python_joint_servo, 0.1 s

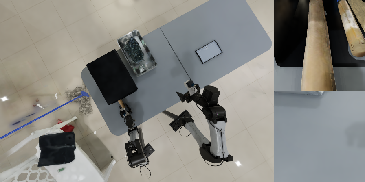R joints -34 64 68 -60 -18 -23, 258 -347 254, 62 -6 -78, -11 -99 -1, 94. L joints -22 126 38 70 -8 -3, 447 77 23, 92 -22 -32, -23 -97 1, 57. Camera 439 -65 960, 3 -4 -100, -66 -75 1
right.servo_j([-0.602, 1.111, 1.193, -1.040, -0.306, -0.397])
right.gripper.move(0.094)
left.servo_j([-0.376, 2.206, 0.662, 1.214, -0.143, -0.059])
left.gripper.move(0.057)

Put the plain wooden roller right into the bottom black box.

right.gripper.move(0.095)
left.servo_j([-0.387, 2.205, 0.645, 1.237, -0.158, -0.055])
left.gripper.move(0.056)
